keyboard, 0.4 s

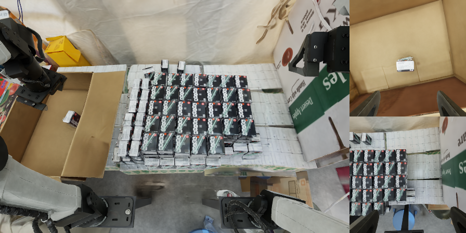R 283 250 230, 1 89 46, 100 0 -3, 94. L -404 448 284, -29 95 7, 29 2 96, 76. Camera 642, -1 90 43, 100 1 0

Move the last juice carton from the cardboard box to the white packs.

L> a2 f36 s2 q4
